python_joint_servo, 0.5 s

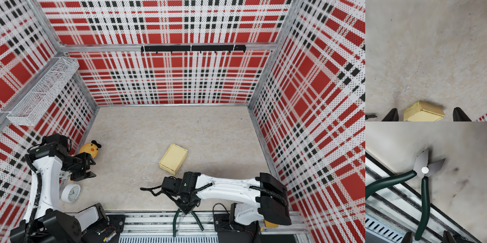R joints 74 81 56 -67 -1 29, 58 -93 86, -2 -2 -100, 70 -71 0, 32. L joints 26 65 64 -82 17 -80, 184 340 174, 22 -20 -95, 95 28 16, 55. Camera -120 -68 875, 64 0 -77, -1 -100 -1
right.servo_j([1.291, 1.419, 0.985, -1.165, -0.010, 0.509])
right.gripper.move(0.032)
left.servo_j([0.455, 1.134, 1.110, -1.433, 0.290, -1.401])
left.gripper.move(0.055)

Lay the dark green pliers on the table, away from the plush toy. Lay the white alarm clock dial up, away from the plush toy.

right.servo_j([1.293, 1.394, 0.974, -1.159, -0.008, 0.493])
left.servo_j([0.994, 1.297, 1.177, -1.417, 0.101, -1.723])
left.gripper.move(0.056)
